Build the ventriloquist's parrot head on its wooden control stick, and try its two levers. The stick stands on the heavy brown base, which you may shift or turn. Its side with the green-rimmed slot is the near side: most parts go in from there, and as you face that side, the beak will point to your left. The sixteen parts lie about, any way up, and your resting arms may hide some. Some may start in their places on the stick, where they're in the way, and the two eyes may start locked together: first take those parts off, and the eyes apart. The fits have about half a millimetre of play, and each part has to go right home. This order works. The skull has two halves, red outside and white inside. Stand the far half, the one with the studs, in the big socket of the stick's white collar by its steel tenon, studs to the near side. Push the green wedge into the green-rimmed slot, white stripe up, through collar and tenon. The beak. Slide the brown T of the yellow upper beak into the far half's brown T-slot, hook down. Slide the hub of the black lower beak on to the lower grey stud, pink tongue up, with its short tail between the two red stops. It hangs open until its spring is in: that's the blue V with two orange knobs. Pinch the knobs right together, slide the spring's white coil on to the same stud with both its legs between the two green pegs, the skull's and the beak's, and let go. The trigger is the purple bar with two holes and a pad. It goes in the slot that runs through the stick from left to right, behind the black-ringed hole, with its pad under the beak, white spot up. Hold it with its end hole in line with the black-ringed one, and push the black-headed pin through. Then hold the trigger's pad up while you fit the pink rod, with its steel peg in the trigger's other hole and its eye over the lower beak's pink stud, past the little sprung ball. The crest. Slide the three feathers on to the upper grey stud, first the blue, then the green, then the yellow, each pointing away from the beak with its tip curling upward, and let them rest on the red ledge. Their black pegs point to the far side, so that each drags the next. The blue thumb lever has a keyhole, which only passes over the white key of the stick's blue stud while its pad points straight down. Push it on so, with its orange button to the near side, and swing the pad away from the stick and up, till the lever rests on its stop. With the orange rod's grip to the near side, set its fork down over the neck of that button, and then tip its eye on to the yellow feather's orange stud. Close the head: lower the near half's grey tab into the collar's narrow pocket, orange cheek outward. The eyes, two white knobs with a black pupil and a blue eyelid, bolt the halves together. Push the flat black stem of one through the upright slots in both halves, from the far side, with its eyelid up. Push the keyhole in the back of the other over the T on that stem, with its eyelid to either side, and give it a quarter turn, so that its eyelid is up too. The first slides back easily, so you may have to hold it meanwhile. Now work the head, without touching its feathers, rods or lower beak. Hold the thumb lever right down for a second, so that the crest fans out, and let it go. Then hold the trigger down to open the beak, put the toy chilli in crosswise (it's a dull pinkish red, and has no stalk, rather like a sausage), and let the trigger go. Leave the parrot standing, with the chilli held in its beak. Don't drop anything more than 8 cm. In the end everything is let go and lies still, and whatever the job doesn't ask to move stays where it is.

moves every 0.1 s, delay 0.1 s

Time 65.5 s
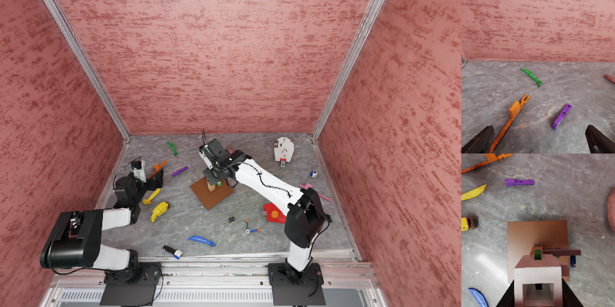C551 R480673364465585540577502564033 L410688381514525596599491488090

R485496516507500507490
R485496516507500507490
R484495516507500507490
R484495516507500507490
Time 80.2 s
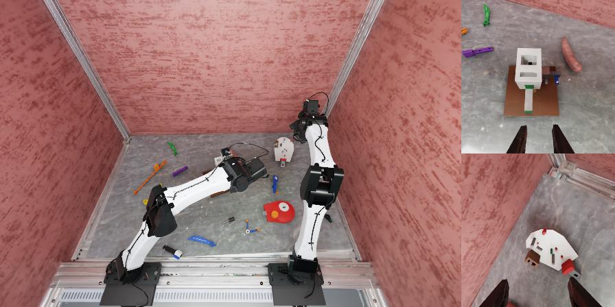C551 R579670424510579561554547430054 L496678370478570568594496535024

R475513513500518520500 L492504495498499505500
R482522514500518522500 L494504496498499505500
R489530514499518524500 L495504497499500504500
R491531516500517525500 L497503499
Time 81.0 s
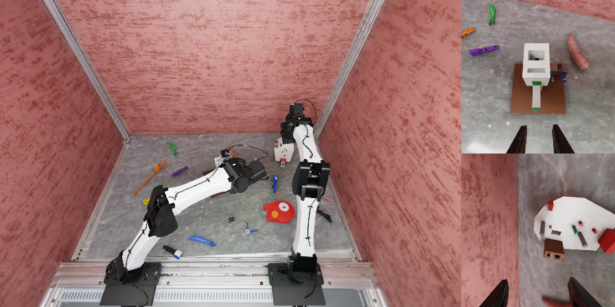C551 R568685432499582557509557418054 L494680368475571566594501535024

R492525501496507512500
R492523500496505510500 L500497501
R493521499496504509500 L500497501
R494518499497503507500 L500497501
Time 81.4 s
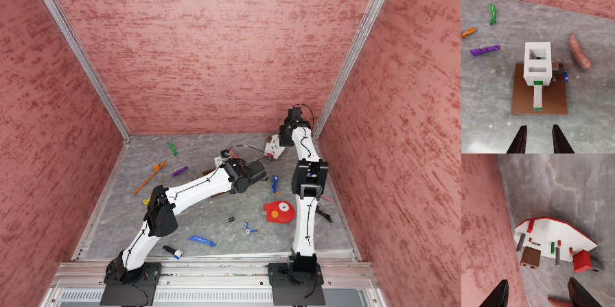C551 R566691433495584554497554416054 L494680368474571566593502535024

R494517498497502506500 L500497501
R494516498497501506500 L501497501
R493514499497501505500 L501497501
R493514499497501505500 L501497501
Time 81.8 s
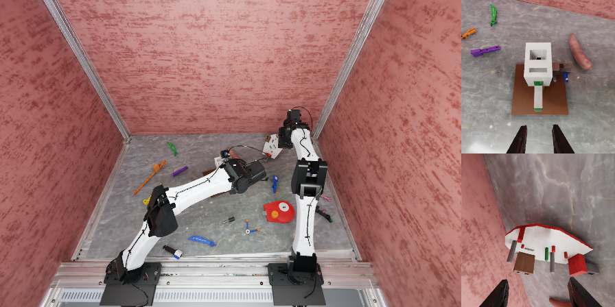C551 R566695433493585553492552415054 L494680368473570566593502535024

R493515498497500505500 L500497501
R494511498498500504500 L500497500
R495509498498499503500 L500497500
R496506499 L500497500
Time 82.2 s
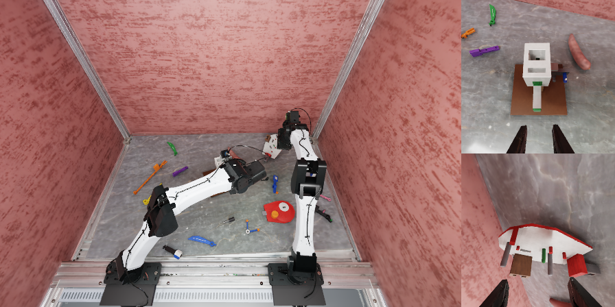C551 R565697433491585552489551415054 L494680368474570566594502535024

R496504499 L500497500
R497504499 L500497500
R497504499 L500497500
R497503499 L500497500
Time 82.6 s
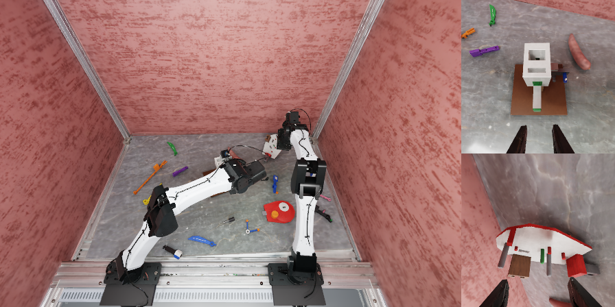C551 R564698433491585551489550414054 L494680368474570566594502535024

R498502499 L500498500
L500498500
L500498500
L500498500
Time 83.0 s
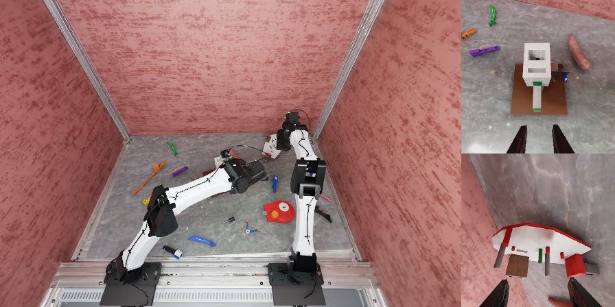C551 R564699433489585551489550414054 L494680368474570566594502535024

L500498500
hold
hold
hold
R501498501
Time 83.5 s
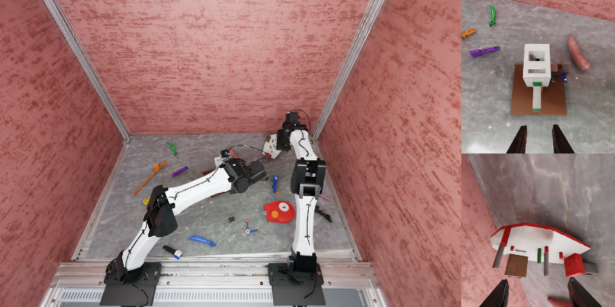C551 R564699432489586550489549414054 L494680368474570566594501535024

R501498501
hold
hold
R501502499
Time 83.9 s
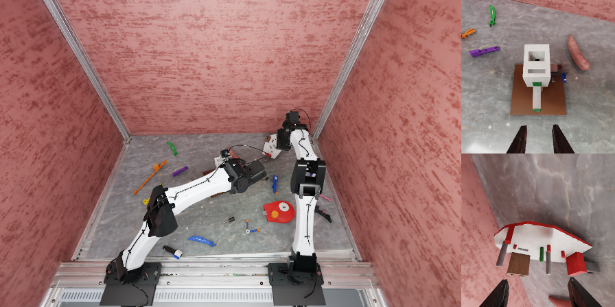C551 R564698433489585551489550414054 L494680368474570566594501535024

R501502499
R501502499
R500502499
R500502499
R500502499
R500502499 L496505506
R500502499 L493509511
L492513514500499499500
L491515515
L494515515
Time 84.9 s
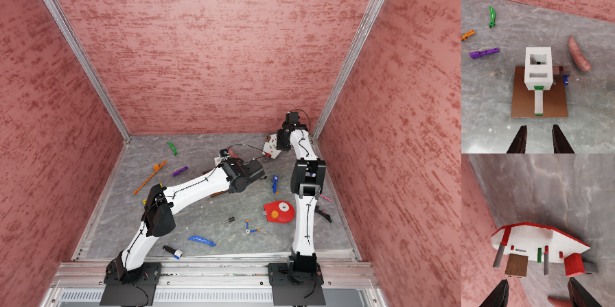C551 R564699432489586550489549414054 L492680370474570567594501535024

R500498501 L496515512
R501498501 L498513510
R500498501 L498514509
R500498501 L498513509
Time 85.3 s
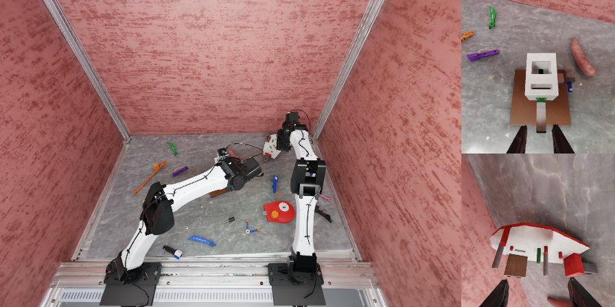C551 R564699432489586550489549414054 L491683373474570567593501536024

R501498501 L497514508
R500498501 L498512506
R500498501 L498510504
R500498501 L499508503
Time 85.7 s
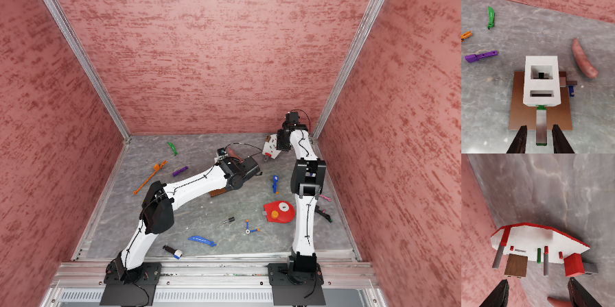C551 R564699432489586550489549414054 L490684375474569567593501536024

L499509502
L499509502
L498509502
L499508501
